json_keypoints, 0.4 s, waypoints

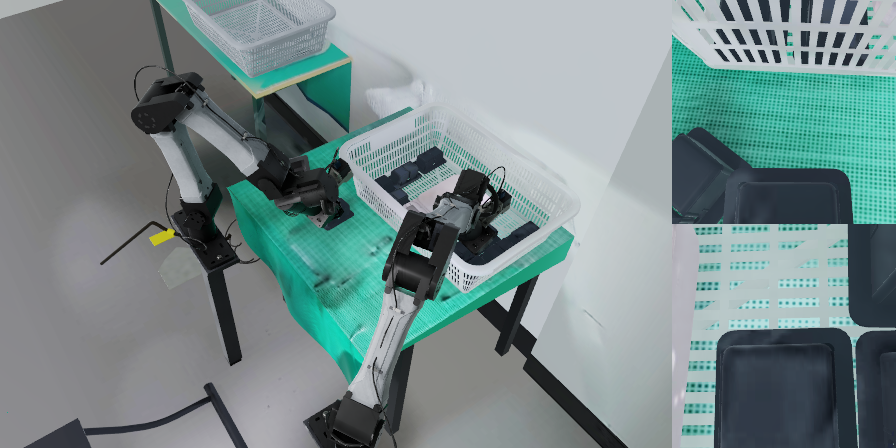R 526 -53 31, 56 9 -82, 6 -100 -6, 46. L 272 166 86, 71 12 -70, 13 -99 -3, 34. Camera -263 -656 1124, 37 56 -74, 84 -55 0
{"right": {"points": [458.9, -63.1, 129.7, 523.9, -19.7, 32.8, 528.1, -85.5, 28.7]}, "left": {"points": [187.0, 152.2, 169.7, 275.3, 139.5, 85.0, 268.4, 192.8, 86.9]}}

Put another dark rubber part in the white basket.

{"right": {"points": [450.0, -66.5, 204.9, 525.6, -17.6, 118.9, 530.6, -83.8, 111.5]}, "left": {"points": [196.2, 146.8, 280.7, 287.0, 127.3, 200.9, 281.7, 175.8, 198.0]}}
